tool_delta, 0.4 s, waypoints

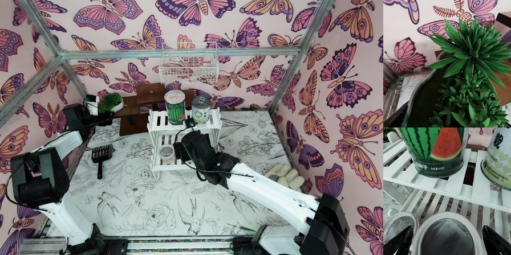R -20 551 389, -31 49 82, 94 0 35, 87. L -446 612 610, 14 39 91, 99 0 -15, 78. Camera 802, -1 77 64, 100 1 0

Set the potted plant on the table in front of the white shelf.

R506508445497500502505 L501500500501499499490
